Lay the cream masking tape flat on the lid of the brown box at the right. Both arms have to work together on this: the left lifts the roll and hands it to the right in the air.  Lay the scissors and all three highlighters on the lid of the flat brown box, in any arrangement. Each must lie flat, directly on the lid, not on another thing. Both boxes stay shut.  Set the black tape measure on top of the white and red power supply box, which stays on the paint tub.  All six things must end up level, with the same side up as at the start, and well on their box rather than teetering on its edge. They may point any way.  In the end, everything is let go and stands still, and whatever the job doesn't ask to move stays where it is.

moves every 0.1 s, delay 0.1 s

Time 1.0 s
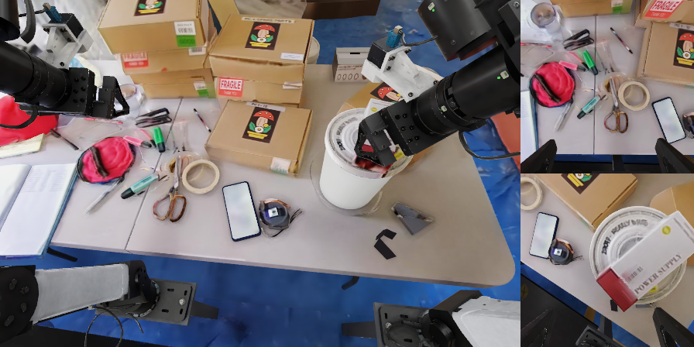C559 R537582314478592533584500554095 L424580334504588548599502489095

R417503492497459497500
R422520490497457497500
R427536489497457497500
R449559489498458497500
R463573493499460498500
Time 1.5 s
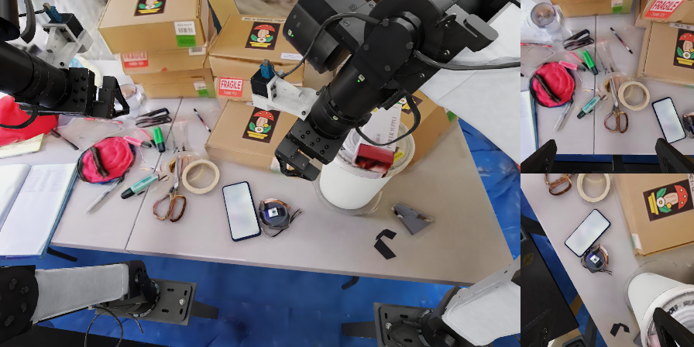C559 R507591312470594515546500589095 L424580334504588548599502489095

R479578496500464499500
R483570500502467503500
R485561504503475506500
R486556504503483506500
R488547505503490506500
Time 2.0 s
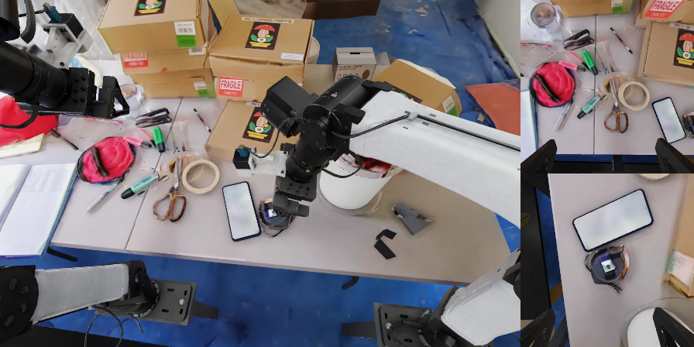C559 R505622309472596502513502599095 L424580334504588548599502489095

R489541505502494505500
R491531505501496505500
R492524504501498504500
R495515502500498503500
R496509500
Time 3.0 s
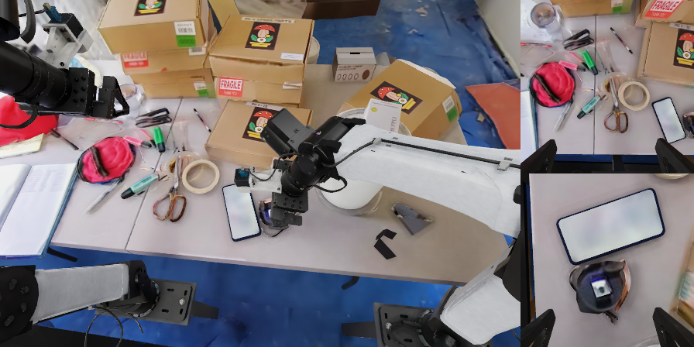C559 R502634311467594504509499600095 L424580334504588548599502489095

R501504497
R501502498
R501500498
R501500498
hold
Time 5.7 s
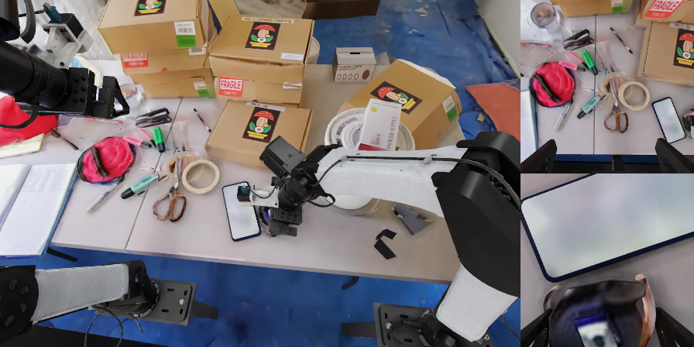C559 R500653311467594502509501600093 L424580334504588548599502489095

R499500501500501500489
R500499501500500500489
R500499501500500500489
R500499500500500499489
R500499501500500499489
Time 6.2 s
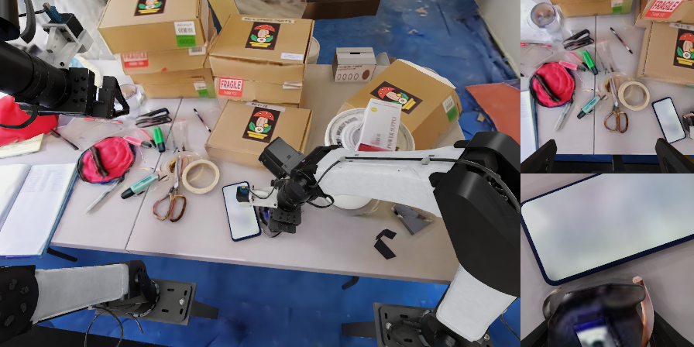C559 R500653311467594502509501600076 L424580334504588548599502489095

R500499502501500499489
R501499502501500499494
R501499502501500499494
R500499502501500499494
R500499502501500499504
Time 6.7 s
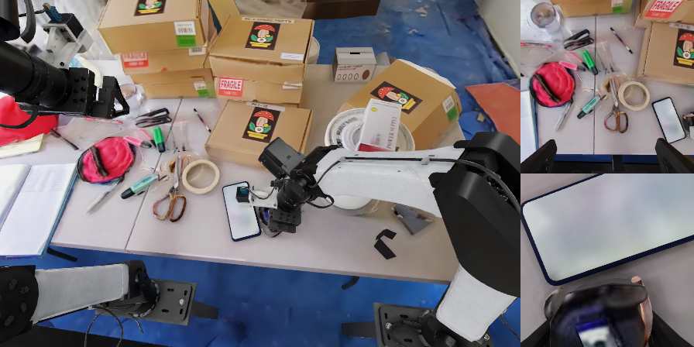C559 R500653311467594502509501600075 L424580334504588548599502489095

hold
hold
hold
R500488501 L507511501
R500477501 L514521503
R502457502 L524537506
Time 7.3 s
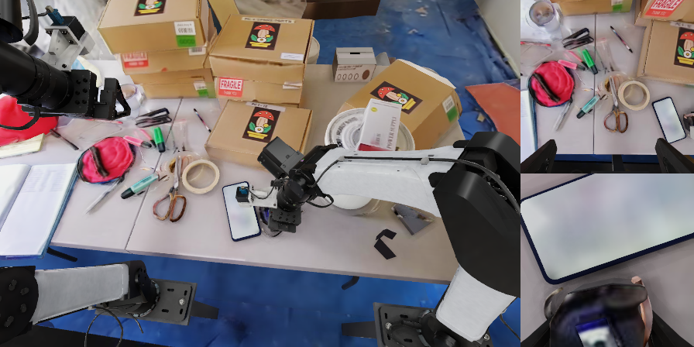C559 R501653311469595502510501600075 L425582334504589546599501488095

R502438503501500503500 L530542510504499500500
R506415505502507505500 L534548514508492500494
R511399506502515505500 L536550520512486500494
R517393505502523504500 L536550524516477500489
R523395505500529503500 L535548528520470499489
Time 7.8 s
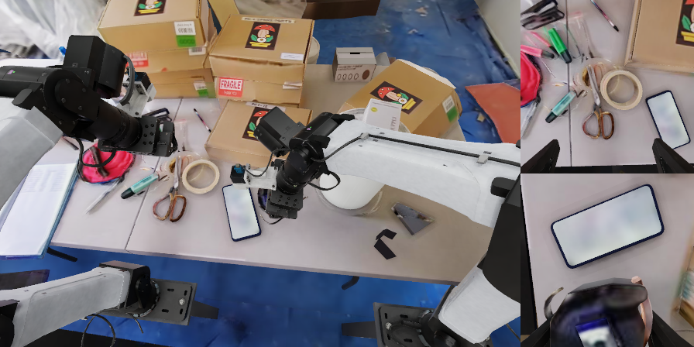C559 R501626314469595507519499598075 L443611332502591541599503488086

R528402501498535501500 L531542530522466499489
R531406500497538501500 L528537531523465498489
R537408501499540503500 L523532530521468498489
R543413504500542505500 L520528526520472498489
R559433511500542505500 L516521523517478498489
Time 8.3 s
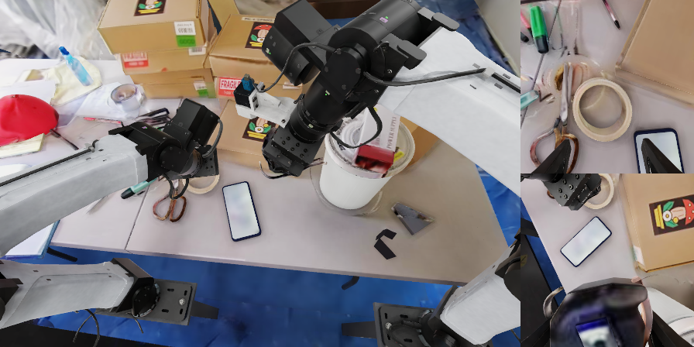C559 R506590317469593522553498585075 L455631337487585551599506515066

R571451519500542504500 L514517519514484498489
R582478525499539502500 L510512515511489498489
R585490528499536501500 L507509511508492499489
R578501526498529500500 L503503508506494500489
R571502523499524500500 L500500506504496501490
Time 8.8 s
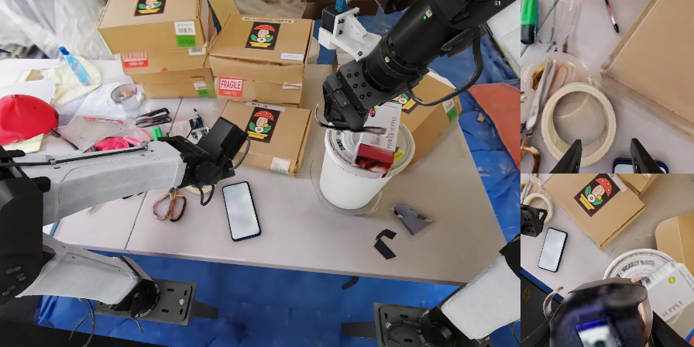C559 R535577328482593533588500547075 L461639341481580557596502529045

R551512515498514500500 L498497504504497502495
R536523510497506499500 L498497503503498502500
R518526505 L498497503503498502500
R507519505505497502500 L498498502502498502500
R501505505510497504500 L498499502502499502500
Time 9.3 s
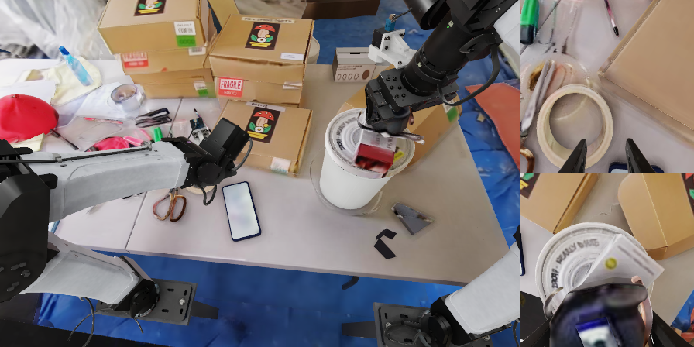C559 R554591333494598521596499529075 L461639342480579559595501531038

R499495506513498505500 L498499501
R498495506510498504500
R498496506508498504500
R498496506506498503500
R498495505506499503500
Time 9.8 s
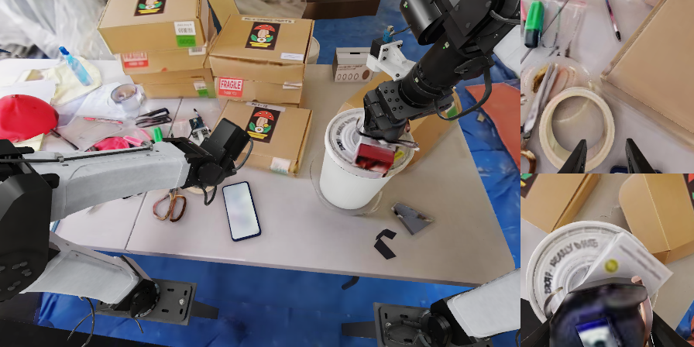C559 R554593333493596526595499530075 L461639342478577560595501532038

R498495505505499503500
R498495504505499503500
R498495504505499503500
R498495504505499503500
R498495504504499503500
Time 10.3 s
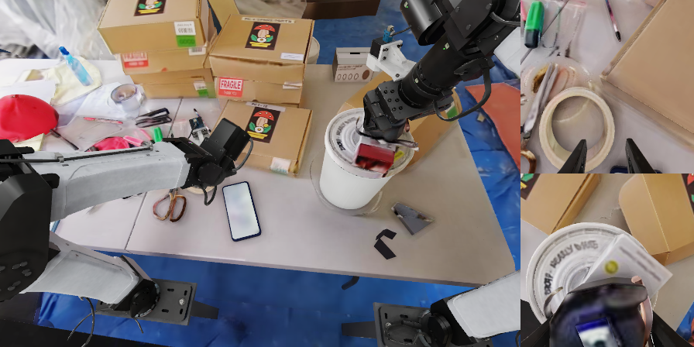C559 R554593333492596528595499531075 L461639342478577560595501532038

R499495503503499502500
R499496502503499502500
R500497500
R501497498
R501497498
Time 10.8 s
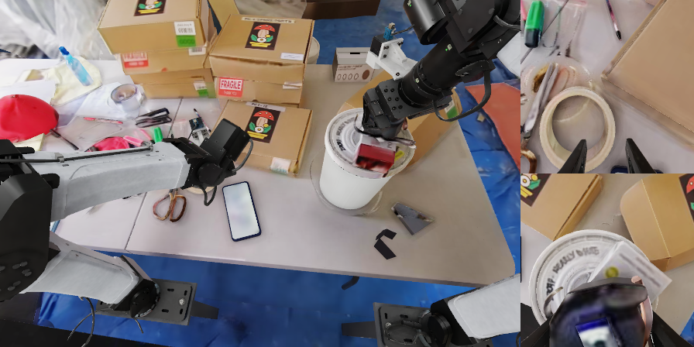C559 R554593334490595530595500532075 L461639342478577560595502532038

R501497498
R500497499
R500497499
R500498499
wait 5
R500499499499500500520 L498502511500492500500
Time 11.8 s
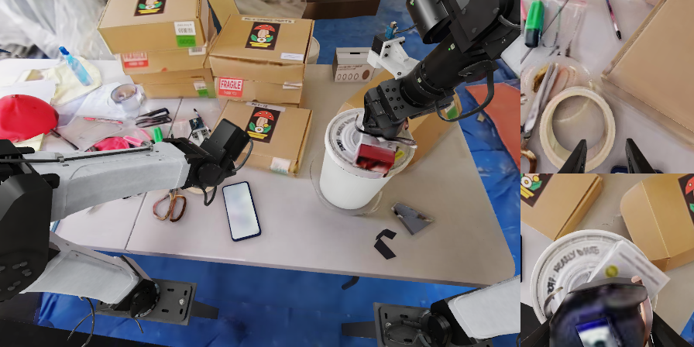C559 R554593334490595531595500532075 L461639342478577560595502532038

R500499500500500500520 L495505521500483500500
R500499500499500500513 L495517523500482500500
R501503499 L492526518500483501500
R500491499 L490530507500489501500
R500479499 L494528506502492500500
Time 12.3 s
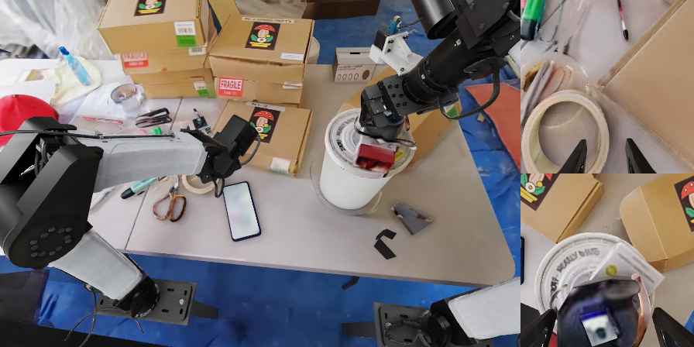C559 R554590334489594533595500532094 L461647347471579554590503544038

R486466506505490498500 L495521506503494500500
R472466509510479496500 L495518505503495500500
R454483514516466496494 L495513504502496501500
R439496521521458497494 L494510503502496501500
R432507527524453500489 L494508503501497502495
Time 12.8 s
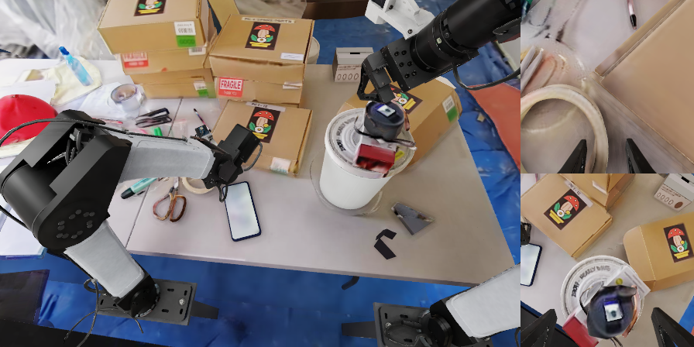C559 R543575337479587545584492554088 L461652348471578555589501546038

R428503532529451505489 L493507502501497502495
R430494533530455510489 L493506501500497502489
R431489531528460512489 L492506501500497503489
R438488526522470510489 L492506501500497503489
R444494523515479507489 L493506500499497502489
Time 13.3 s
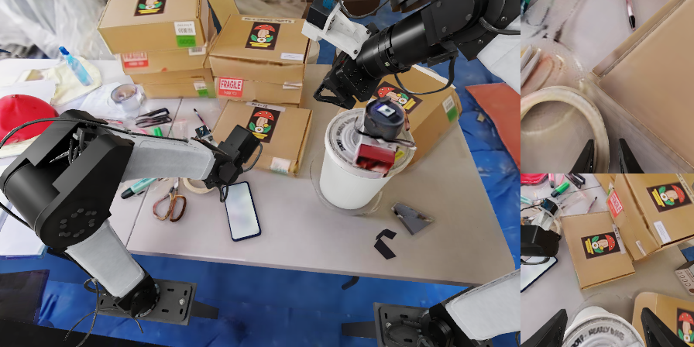C559 R524577345451572549553479582070 L461652348471578556589500546023

R454505520507488503489 L494505500499497502489
R464507518503493502489 L497504500499498501491
R477505512502497501489 L499504499499499500492
R486504509502498501489 L499504499499499500495
R490505507501499501489 L499504499499499500495
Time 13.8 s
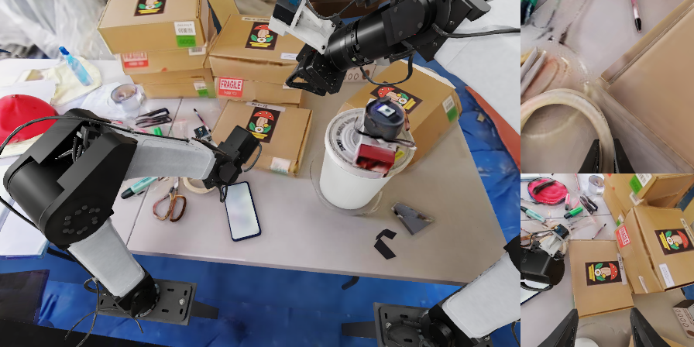C559 R511575350442566548542474587049 L460653349469577556588501548015

R491506507501499501491 L499504499499499500504
R491506506500499500495 L499504499
R491507506 L499504499
R492507505 L499504499
R495507504 L499504499
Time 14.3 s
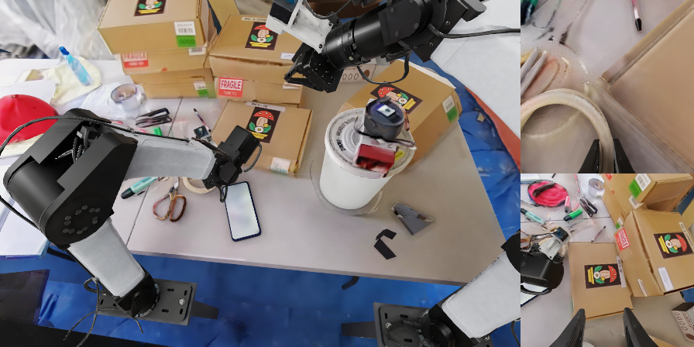C559 R509576351442565548542473587038 L460653349468577556588501548015

R498503503 L499504499
L499504499
L499504499
L499504499
L499503499
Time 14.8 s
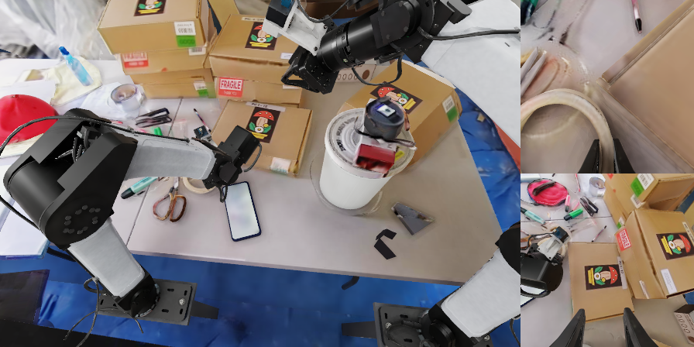C559 R509577352441565548541473587038 L460653349468577556588501548015

L499504499
L499504499
L499504499
L498499497
L497494496
L496485493
L495476490
L500463489
L508452490
L519444491
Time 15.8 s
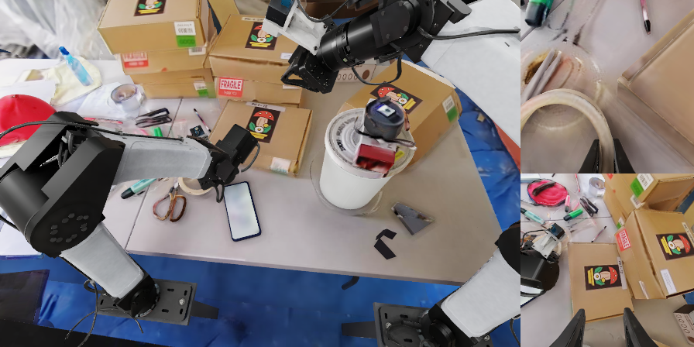C559 R509577352441565548541473587038 L458649346466578553587504549015

L527441490
L526446489499518502500
L520453488498534505500
L516459488497548507500
L519465490496557508500
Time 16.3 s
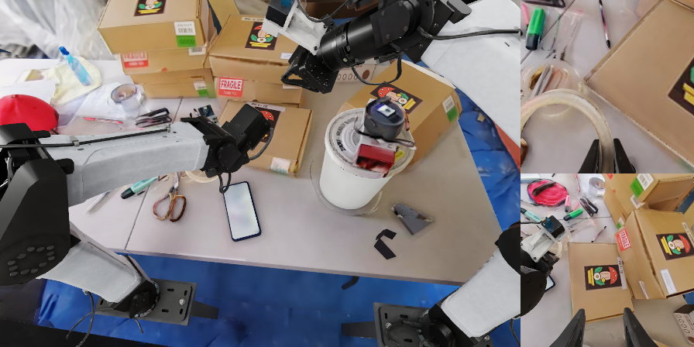C559 R509577352441565548541473587038 L468630343480578560596503529015

L525471494497561508500
L528474496498564508500
L531473495501566507500
L532471495502568505500
L534469493505569504500
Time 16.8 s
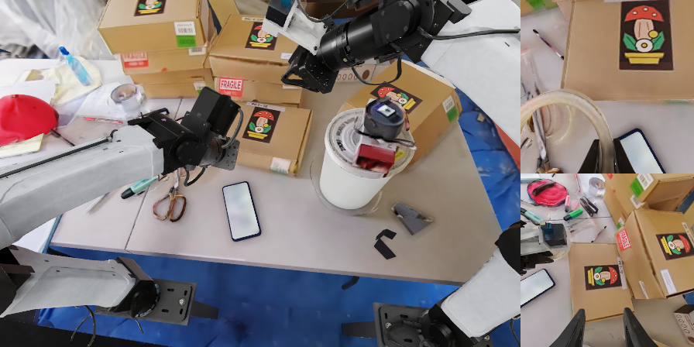C559 R509577352441565548541473587038 L472624341509582557594512468015

L535466493506570502500
L537460492508570500500
L537459491509570500500
L536464487509570500500
L534467483508570499500
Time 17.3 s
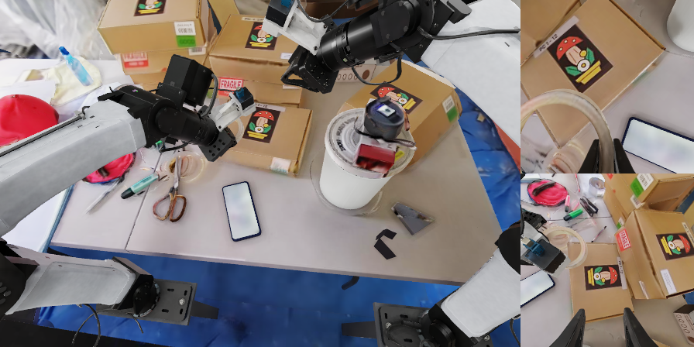C559 R509577352441565548541473587038 L480615342542583536540518410015

L532466480508570497500
L532462478508570496500
L531461475507559494500
L530460472505547493500
L524465470502531493500
